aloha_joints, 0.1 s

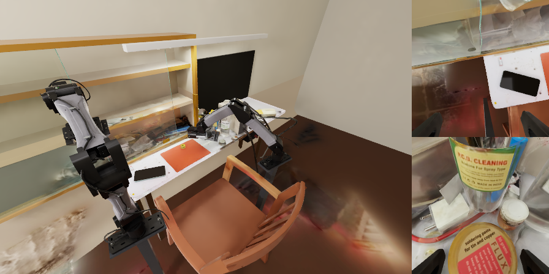R joints 44 140 104 -61 57 99, 407 -200 17, 52 -65 -55, -78 -63 1, 88. L joints 12 76 99 -84 6 10, 273 444 307, 48 0 -88, 0 -100 0, 90. Camera -402 326 689, 70 -42 -58, -51 -86 0
[0.205, 1.324, 1.727, -1.471, 0.105, 0.180, 0.97, 0.769, 2.445, 1.810, -1.056, 0.996, 1.723, 0.95]

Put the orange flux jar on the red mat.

[0.205, 1.324, 1.727, -1.471, 0.105, 0.180, 0.98, 0.769, 2.445, 1.810, -1.055, 0.996, 1.723, 0.58]
